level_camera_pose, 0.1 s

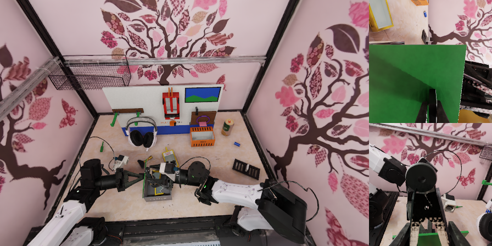R -122 567 234, -99 -8 9, 10 -15 98, 44. L -194 646 248, 95 21 25, 21 -98 2, 8. Camera 817, 1 75 66, 100 -1 0
R469642309401492509510485598044 L452661312595521525521402502008

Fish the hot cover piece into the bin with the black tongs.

R470647308401495509510487599059 L452661312595520525521402502000
